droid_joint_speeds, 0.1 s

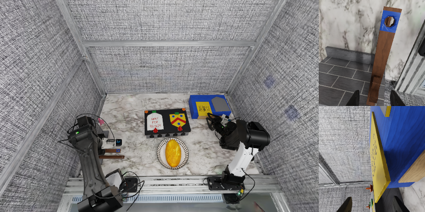R joints -11 113 24 81 -36 85, 403 -281 106, 90 42 -10, -9 -6 -99, 52. L joints 28 60 65 -86 -2 110, 140 383 202, 15 10 -98, -98 -13 -16, 39. Camera -133 81 889, 63 -1 -77, -1 -100 0

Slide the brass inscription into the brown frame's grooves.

[0.09, 0.08, 0.17, -0.08, 0.05, 0.01, 0.45, -0.01, 0.15, 0.54, -0.40, 0.00, -0.01, 0.57]
